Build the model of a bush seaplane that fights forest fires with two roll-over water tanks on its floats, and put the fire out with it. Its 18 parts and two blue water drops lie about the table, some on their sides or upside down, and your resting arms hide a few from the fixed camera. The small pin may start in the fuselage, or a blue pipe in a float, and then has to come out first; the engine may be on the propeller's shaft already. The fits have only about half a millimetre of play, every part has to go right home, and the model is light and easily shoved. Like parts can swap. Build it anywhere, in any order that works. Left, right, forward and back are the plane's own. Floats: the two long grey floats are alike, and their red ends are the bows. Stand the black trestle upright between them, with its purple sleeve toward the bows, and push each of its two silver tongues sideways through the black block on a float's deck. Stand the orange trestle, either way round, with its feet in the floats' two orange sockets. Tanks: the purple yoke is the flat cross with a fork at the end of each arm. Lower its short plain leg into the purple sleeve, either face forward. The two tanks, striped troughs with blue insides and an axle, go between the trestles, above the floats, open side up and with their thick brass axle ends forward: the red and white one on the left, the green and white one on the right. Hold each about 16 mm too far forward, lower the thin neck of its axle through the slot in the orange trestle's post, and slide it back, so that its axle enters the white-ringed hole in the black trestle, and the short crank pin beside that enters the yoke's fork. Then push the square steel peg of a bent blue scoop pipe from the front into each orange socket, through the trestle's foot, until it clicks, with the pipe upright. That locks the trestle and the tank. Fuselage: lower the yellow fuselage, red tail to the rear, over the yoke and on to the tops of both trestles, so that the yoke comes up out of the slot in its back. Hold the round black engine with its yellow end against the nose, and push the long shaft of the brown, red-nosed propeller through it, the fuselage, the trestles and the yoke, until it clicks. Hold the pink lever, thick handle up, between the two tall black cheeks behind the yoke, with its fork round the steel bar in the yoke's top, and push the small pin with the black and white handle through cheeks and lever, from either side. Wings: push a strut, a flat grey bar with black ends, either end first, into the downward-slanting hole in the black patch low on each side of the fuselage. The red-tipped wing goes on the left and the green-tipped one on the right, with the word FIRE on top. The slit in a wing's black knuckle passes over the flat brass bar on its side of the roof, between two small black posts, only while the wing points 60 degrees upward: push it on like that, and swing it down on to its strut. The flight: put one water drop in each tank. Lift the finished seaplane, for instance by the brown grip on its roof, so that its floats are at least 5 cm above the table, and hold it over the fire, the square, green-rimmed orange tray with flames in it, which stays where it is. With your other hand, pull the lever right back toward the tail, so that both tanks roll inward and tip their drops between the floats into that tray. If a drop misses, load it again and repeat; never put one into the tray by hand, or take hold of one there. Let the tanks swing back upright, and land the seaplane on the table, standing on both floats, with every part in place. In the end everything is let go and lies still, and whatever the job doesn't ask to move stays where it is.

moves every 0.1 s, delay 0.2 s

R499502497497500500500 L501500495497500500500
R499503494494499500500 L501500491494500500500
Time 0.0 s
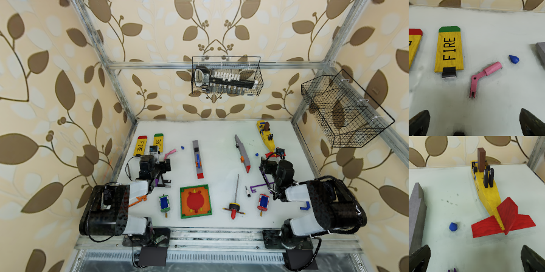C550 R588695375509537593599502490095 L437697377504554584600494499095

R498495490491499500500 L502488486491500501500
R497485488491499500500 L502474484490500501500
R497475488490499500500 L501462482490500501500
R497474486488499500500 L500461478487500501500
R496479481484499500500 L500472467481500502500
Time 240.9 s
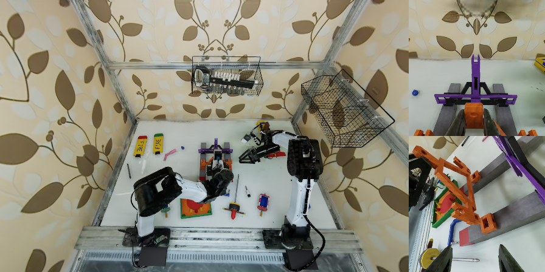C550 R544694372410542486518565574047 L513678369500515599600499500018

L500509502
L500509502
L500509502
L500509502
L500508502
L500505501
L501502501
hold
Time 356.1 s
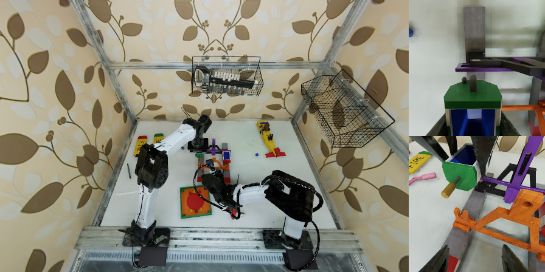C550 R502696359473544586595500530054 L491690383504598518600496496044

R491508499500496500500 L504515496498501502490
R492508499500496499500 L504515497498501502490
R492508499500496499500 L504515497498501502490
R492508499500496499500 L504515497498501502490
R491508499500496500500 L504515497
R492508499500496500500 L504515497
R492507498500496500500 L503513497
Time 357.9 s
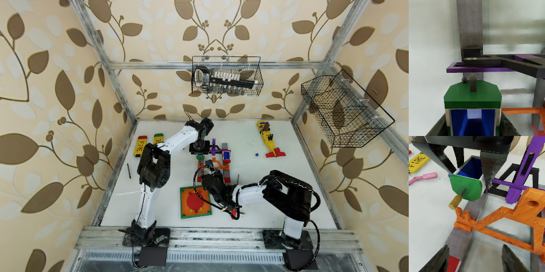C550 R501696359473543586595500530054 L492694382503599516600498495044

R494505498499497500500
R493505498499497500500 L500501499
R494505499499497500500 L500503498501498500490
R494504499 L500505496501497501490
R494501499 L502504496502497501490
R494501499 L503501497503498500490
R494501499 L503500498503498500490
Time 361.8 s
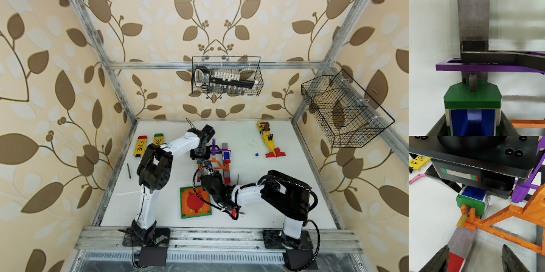C550 R500698358470544585594500533055 L492702379500598518600501498044

L501507500
L501507500
L501507500
L501507500
L501507500
L501507500
L501506500
L501506500
L501506500
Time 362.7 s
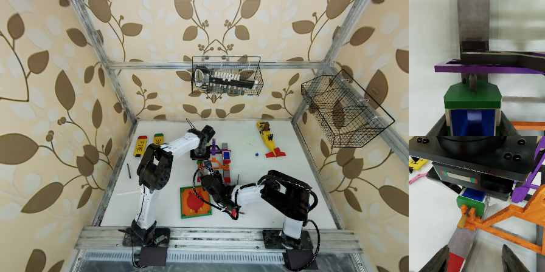C550 R500698358470544585594500533055 L492702379500598518600501498044

L501506500
L501506500
L501506500
L501505500
L500505500
L500504499
L500504498
L499504498
L499504497
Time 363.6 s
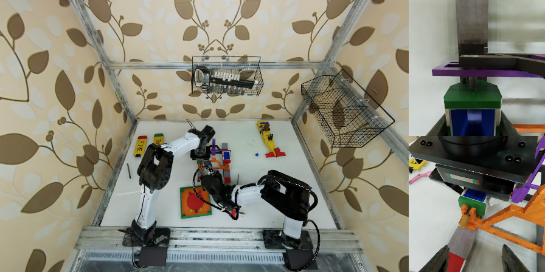C550 R500698358470544585594500533055 L492703380500598519600500498044

L499504497
L499504497
L499504497
L499503497
L499503498
L499503498
L499503497
L499502498
L499502498
L499502498
L499502499
L499502499
L498502499498499500490
L499501499
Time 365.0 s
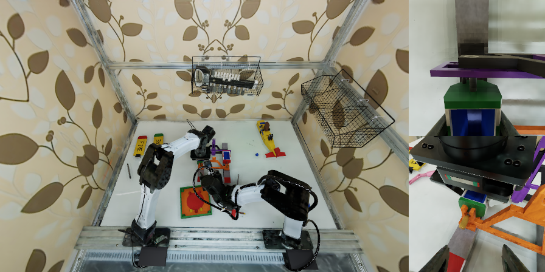C550 R500698358470544585594500533055 L492704380500598519600501498044

L499501499
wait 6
L499500500
L499499503
L499499503
L498499504
L498499504
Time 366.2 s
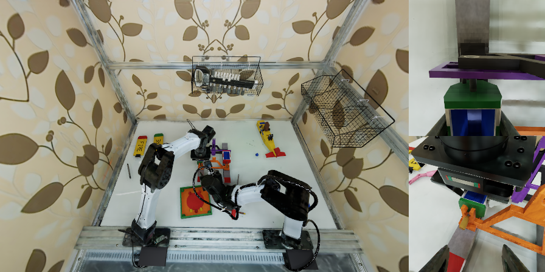C550 R500698358470544585594500533055 L492704380499598517600501498044

L498499505
L498499505
L499499504
L499499504
L498499504
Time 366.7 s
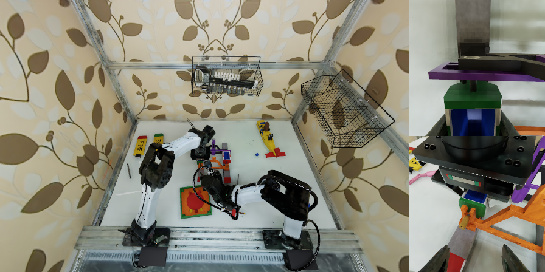C550 R500698358470544585594500533055 L492704380500599516600501499044

L498499504
L499499504
L499499504
L499499504
L499499504
L499499505
L499499504
L499499504
L499499504
L499499504
L499499504
L500499504
L501499505502501500490
L501498505503501501490
L501498505503501501490
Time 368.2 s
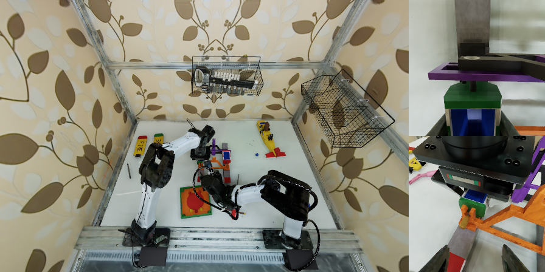C550 R500698358470544585594500533055 L492704380500599516600500498044

L501498505504501501490
L501498506504500501490
L501498506504500502490
L501498505504500502490
L501498504504500502490
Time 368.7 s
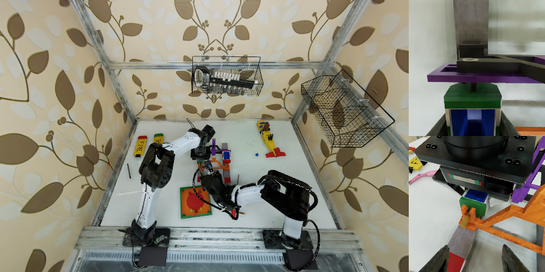C550 R500698358470544585594500533055 L492704380500599516600500498044

L501498504503500502490
L501498504503500502490
L501498504503500502490
L501498503503500501490
L501498503503500501490
L500498503503500501490
L500498503503500501490
L501499503503500501490
L501498503
L501499503
L500499503
L501499503
L501499502
L500499503
L498499504502500501490
L498499505501499501490
L498500505
L497500505
L497500506
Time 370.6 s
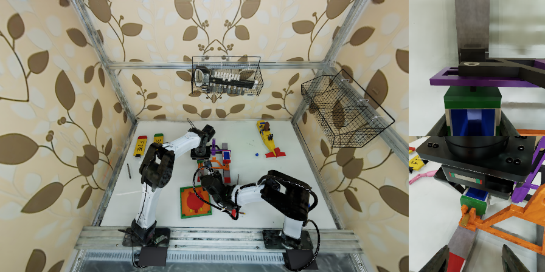C550 R500698358470544585594500533055 L492704381499599517600501498044

L497500506501499500490
L497500507
L497500507
L498500506
L498500505
L498500506
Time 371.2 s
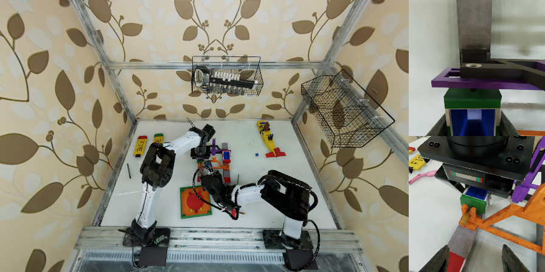C550 R500698358470544585594500533055 L492704382499599516600502498044

L498500506
L498500506
L498500506
L498500506
L498500505
L499500504
L499500503
L499500503
L499500503
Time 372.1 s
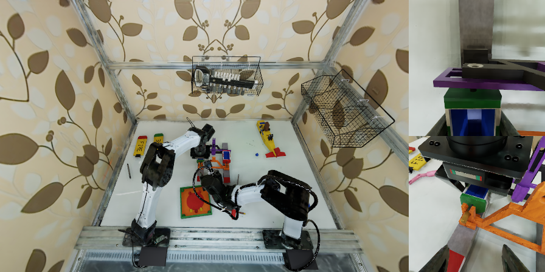C550 R500698358470544585594500533055 L492704382499599517600501498044

L499500503
L499500503
L499500503
L499500502
L499500502
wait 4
L500500500
L501500500500501500490
hold
L502500499
L503500499500502500490
L503500498
L503500499
L504500499
L504500499
L503500500
L504499501501502499490
L504499501
L503500501
L503500500
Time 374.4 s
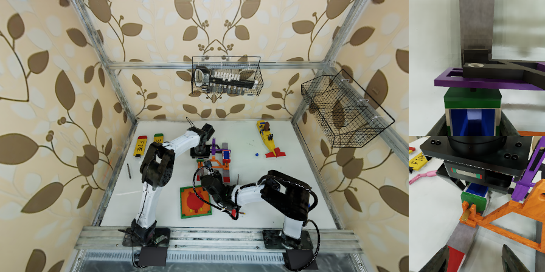C550 R500698358470544585594500533055 L492704383499598517600501498044

L503499500
L503500500
L503500500
L503500499
L503500499
L503500499
L503500499
L503500498
L503500498
L503500498
L503500498
L502500498
L502500499
L502500499499503500490
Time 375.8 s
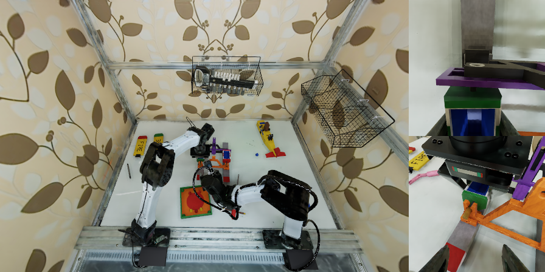C550 R500698358470544585594500533055 L492704384500598519600501497044

L502500499499503500490
L501500499499503500490
L501500499
hold
hold
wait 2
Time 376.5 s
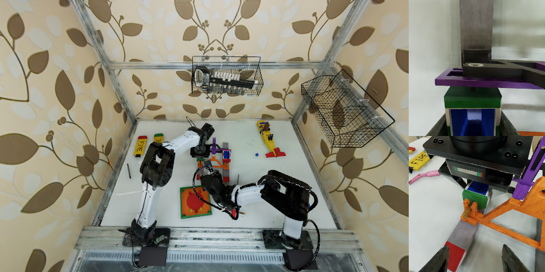C550 R500698358470544585594500533055 L492704384500598519600501496044

hold
L501501498
L501501498
L501501498
L501500498
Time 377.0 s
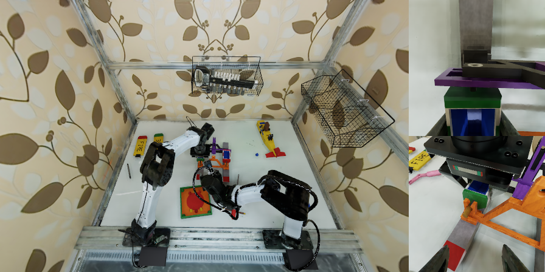C550 R500698358470544585594500533055 L492704385500598519600501494044

L501501498
L501500498
L501500498
L501500498
L501500498500501499490
L501501498
L501501499
hold
L501501499500501499490
L501502500
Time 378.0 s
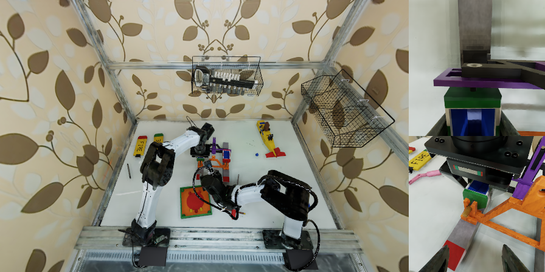C550 R500698358470544585594500533055 L492704385500598519600501494044

L501502500
L501502500
L501502501
L501502501
L501502502
L501502503500501499490
L502502504
L502502504
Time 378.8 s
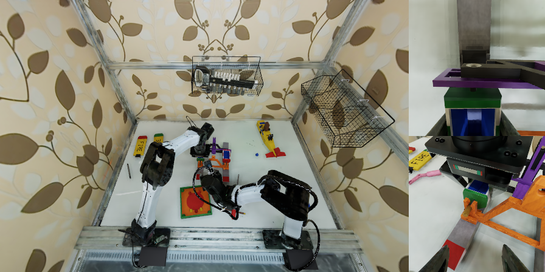C550 R500698358470544585594500533055 L492704385501598518600500493044

L502502504
L502502503
L502502502
L502502502
L502502502
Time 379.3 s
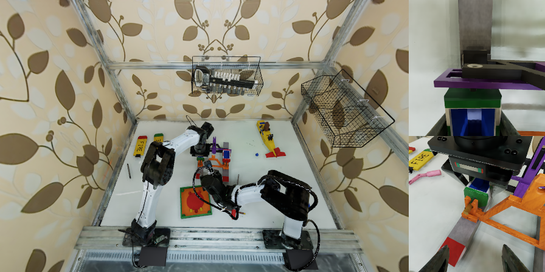C550 R500698358470544585594500533055 L492704386501598518600500492044

L502502502
L502502502
L502502502
L502502502
L502502501
L502501502
L502501501
L502501501
L502502501
L501501501
L501502501501500500514
L501502501501500500509
L501499499500500500508
L499494493
L499484487
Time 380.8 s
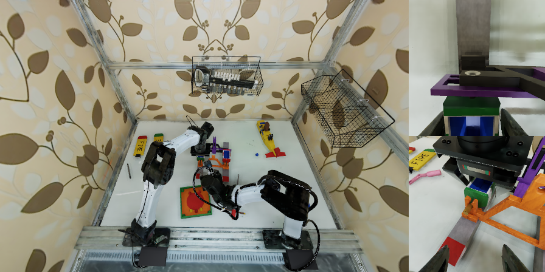C550 R500698358470544585594500533055 L493705388502598520600499492053

L499476485497501502500
L498465482497501502500
R501500500 L498454480497501502500
R500501501501504500479 L497448478
R499502502502507501479 L497442477499501501500
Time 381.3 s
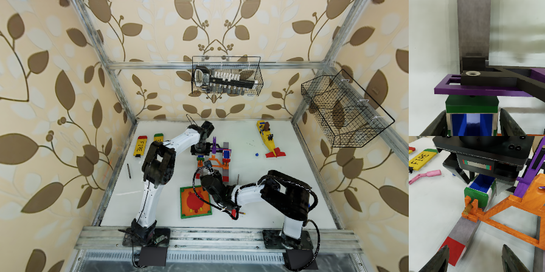C550 R500698358470544585594500533055 L493703388501598519600500492053

R493504503504512501466 L498445478
R488508502505517501477 L498452479500501500500
R484511502505519501483 L499465481
R487510503505519500495 L498475482
R496509503504516499500 L498479483
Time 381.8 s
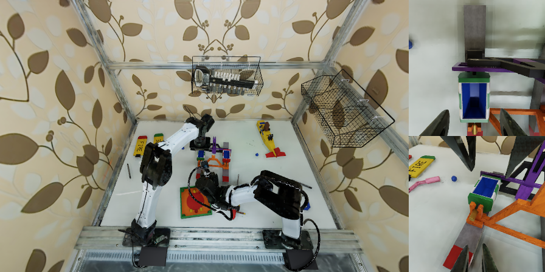C550 R493698359478539589597501523009 L493690387502598519600500492053

R502508507503513499500 L499479484
R504508509503510498500 L500479485
R503508510502508498500 L500480486
R504508510501506498500 L501480486
R506507510501505498500 L501480486
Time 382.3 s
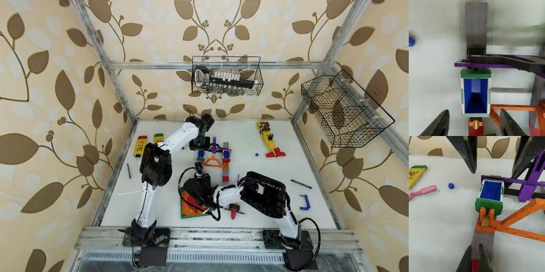C550 R489699362488535593599503512006 L492690386501598518600501492053

R508507511501504497500 L501480486
R507507511500503497500 L500480486
R506506510501503498500 L500480486
R504505509501502498500 L501480486
R502506506 L500480486
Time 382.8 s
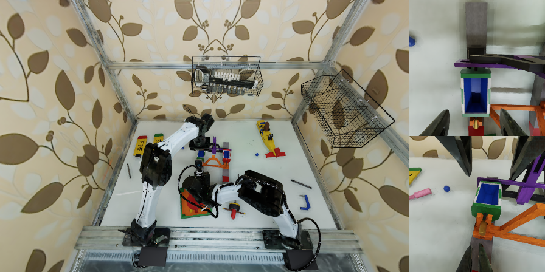C550 R490699364491535593600503509006 L492690386501598518600501492053

R501506504 L501480486
R500506503 L501480486
R500505502 L500481486
R501505502 L500481486
R501505502 L500481486
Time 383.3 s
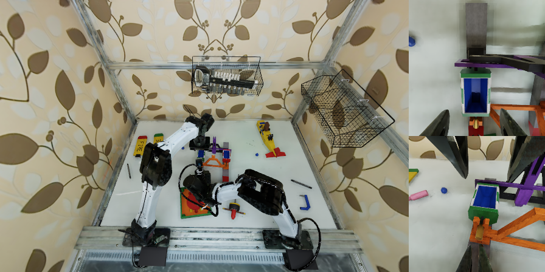C550 R491699366492534594600502508006 L492689386501598518600501492053

R501505502 L500481486
R501505502 L500481486
R501505502 L501481486
R501505502 L500481486
R501503502 L500482488
L500482490
L500483491
L500483491
L500483491
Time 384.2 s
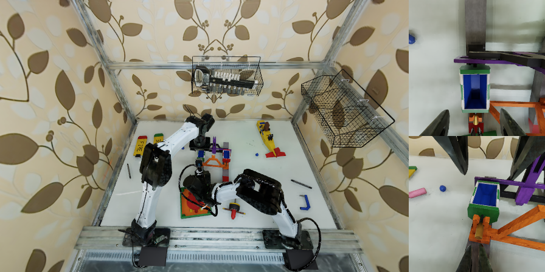C550 R491700366492535594600501508006 L492689385500598517600501491053

L500483491
L500483491
L500483491
L500483491
L500483491
L500485492
L500492495
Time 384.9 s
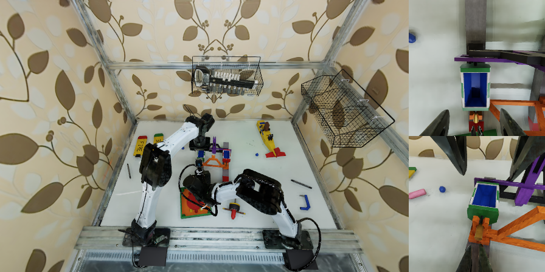C550 R491700366493534594600501508006 L492688384501598518600501491053

L500499498
L499503499
L500503499
L500503500
L500503500
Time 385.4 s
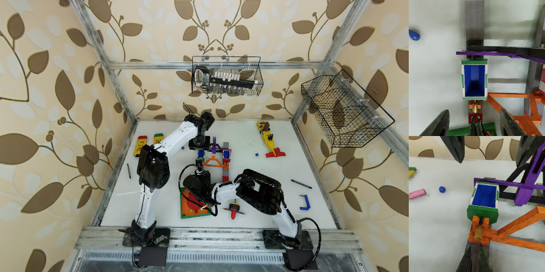C550 R491700366493534594600501507006 L492684382502598519600500491053

L500503500
L500503500
L500503500
L500503500
L500503500
R500501501 L500503500
R500501503 L500503500
R500501505 L500503500
R500501506 L500503500
R499501506 L500503500
R498501505 L500503500
R498501504 L500503500
R498501503 L500503500
